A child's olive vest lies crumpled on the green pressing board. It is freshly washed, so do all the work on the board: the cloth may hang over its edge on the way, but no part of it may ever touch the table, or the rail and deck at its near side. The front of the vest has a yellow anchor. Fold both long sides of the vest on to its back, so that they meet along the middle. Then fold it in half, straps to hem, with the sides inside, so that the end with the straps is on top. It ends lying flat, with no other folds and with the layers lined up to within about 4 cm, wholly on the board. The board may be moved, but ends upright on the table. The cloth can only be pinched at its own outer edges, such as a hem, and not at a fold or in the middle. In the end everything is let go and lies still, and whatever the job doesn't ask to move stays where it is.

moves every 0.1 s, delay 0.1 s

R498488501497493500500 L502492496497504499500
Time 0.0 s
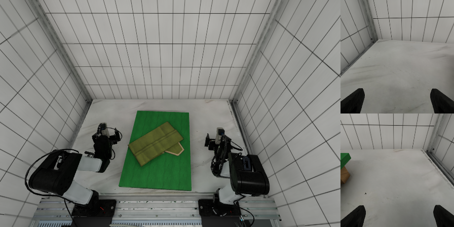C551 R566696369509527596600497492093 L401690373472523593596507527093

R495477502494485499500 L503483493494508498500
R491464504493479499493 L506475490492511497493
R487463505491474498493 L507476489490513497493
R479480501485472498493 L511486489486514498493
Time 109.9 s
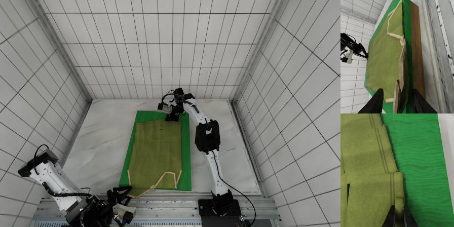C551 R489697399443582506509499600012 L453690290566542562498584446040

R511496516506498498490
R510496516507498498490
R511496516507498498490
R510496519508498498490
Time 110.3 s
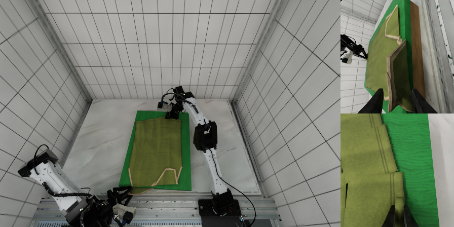C551 R489697402443582508506494600012 L453690290566542562498584446040

R511496516507499499490
R512496513506500498490
R513497513507500498490
R513497516509500498490
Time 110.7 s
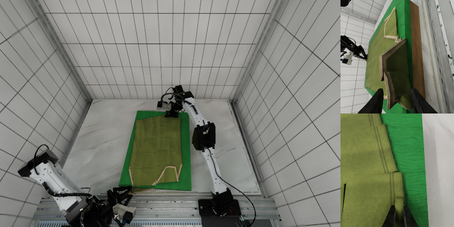C551 R488697405443581511504489599012 L453690290566542562498584446040

R513497519510500498490
R513496521511501498490
R513496521511501498490
R513497520510502497490
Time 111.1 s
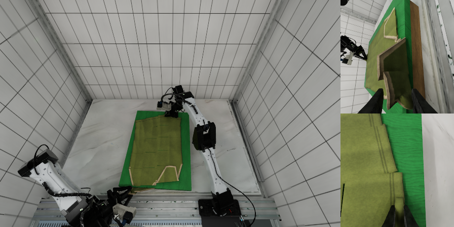C551 R488697406442580512502486599012 L453690290566542562498584446040

R514497519509502497490
R514497519508503497490
R514497518508503497490
R514497517507503497490
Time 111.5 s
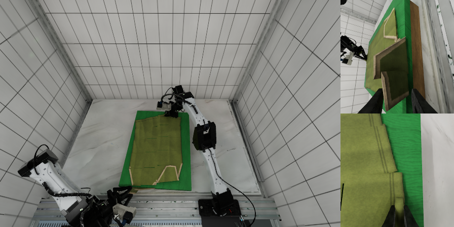C551 R488697407441580514501484599012 L453690290566542562498584446040

R514497516506503497490
R514497514505503497490
R514497514505503498490
R512497512504503499490
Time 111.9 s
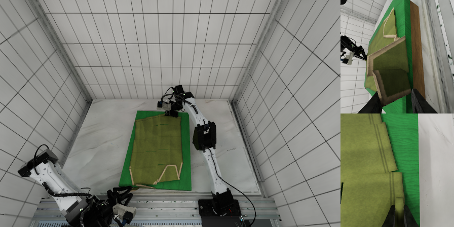C551 R489697409443580517502480598012 L453690290566542562498584446040

R505498504
R494499493
R487500486496496502490
R486500485495496502490
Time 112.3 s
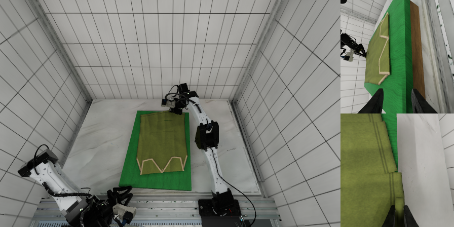C551 R496696415446580525507474596012 L453690290566542562498584446040

R488500486495496502490
R491500489496497502490
R494500492497498502490
R497500496
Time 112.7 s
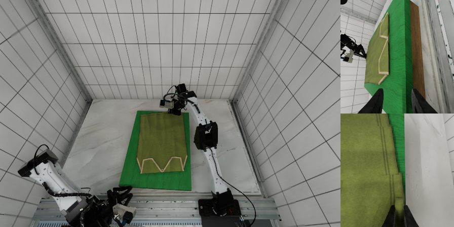C551 R493696412446581522504477597012 L453690290566542562498584446040

R499500498
hold
hold
R502499501
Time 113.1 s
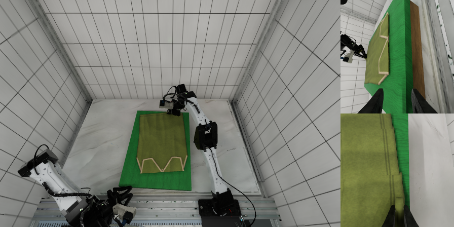C551 R492697411444580520504479598012 L453690290566542562498584446040

R502499502
R503498501
R503498501
R503498501
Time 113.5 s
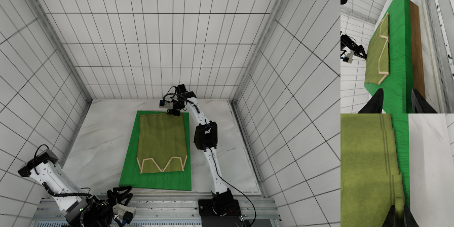C551 R492697411443580519504479598012 L453690290566542562498584446040

R503498501
R503498501
R503498501 L509488508493499501500
R502498501 L518477516485498502500
